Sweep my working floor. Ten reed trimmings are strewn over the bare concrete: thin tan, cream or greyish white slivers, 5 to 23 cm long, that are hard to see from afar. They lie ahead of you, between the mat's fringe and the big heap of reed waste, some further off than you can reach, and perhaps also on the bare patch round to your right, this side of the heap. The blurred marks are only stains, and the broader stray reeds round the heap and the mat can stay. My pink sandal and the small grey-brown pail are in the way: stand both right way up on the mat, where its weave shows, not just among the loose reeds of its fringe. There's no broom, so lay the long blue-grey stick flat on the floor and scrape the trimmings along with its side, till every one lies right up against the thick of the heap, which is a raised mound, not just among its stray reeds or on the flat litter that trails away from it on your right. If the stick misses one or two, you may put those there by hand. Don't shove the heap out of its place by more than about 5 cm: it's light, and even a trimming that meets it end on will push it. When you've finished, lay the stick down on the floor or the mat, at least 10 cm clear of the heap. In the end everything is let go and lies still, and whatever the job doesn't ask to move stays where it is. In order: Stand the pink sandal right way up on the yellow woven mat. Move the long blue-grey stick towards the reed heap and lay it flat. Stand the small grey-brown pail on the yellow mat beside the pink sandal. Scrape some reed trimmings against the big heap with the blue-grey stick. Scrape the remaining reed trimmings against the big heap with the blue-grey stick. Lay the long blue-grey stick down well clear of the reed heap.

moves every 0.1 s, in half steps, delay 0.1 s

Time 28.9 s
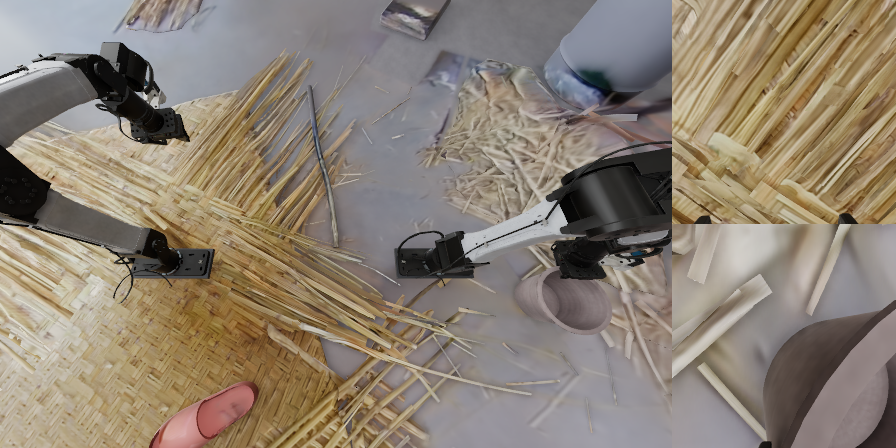C569 R659661275529592472485475404016 L387632363494597524598501520059

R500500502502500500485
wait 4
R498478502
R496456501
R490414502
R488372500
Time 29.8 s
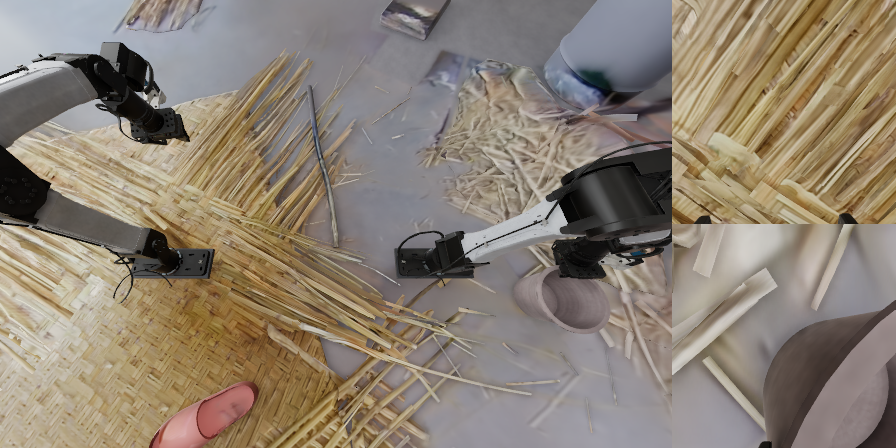C569 R657661276526593474487477404016 L387632363494597524598501520059

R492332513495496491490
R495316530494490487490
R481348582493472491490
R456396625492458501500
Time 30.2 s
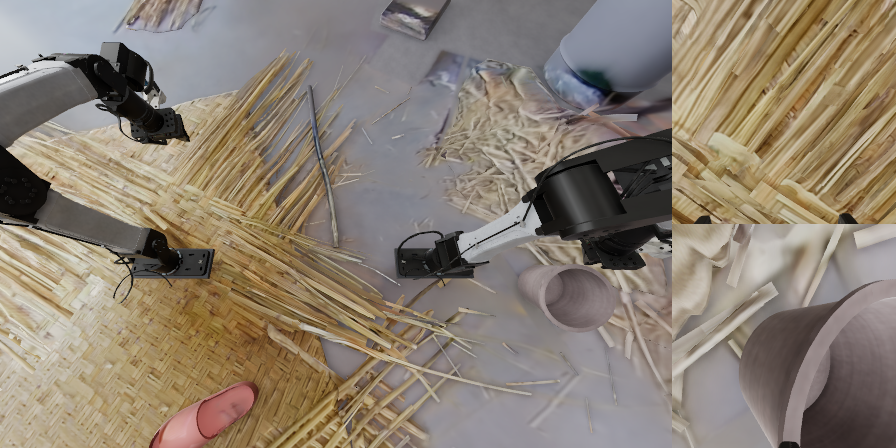C569 R658637281532592477490479403000 L387632363494597524598501520059

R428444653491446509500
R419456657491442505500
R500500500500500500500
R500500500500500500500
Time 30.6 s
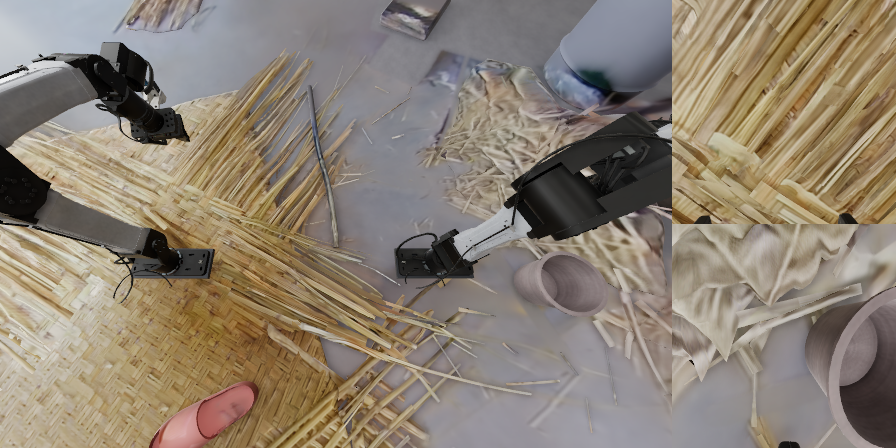C569 R648630307533594487523479405000 L387632363494597524598501520059

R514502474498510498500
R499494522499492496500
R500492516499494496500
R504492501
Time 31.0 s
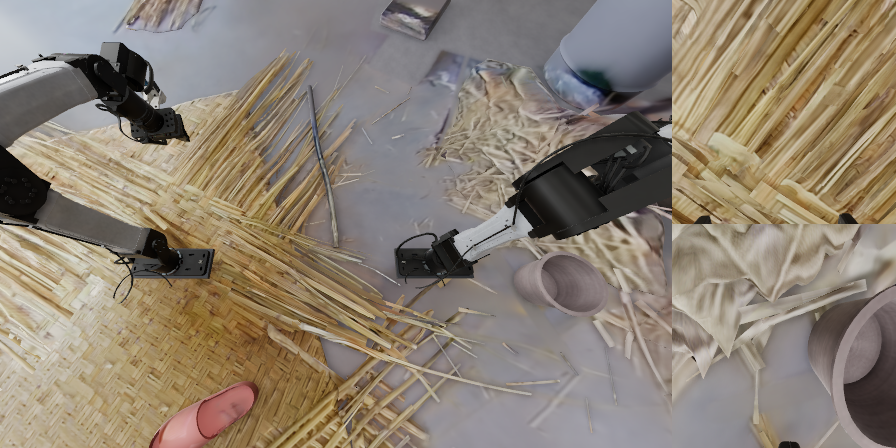C569 R649631305531594486521479404000 L387632363494597524598501520059

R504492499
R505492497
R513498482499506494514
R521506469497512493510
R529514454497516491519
